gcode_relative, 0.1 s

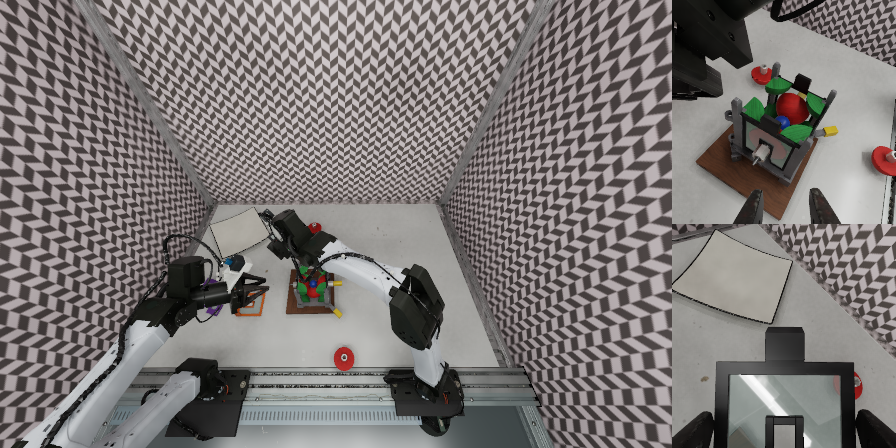R 386 119 222, 66 48 -58, 71 -66 26, 83. L 217 155 211, 39 -83 -40, -85 -49 19, 26. Camera -45 -55 799, 63 1 -77, 0 -100 -1

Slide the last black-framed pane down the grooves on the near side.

T1 G91 G1 X-2.8 Y-10.1 Z14.9 A1.7 B-2.3 C-0.6 S71.8
T2 G91 G1 X1.4 Y-1.9 Z4.6 A-0.3 B1.0 C0.6 S26.4
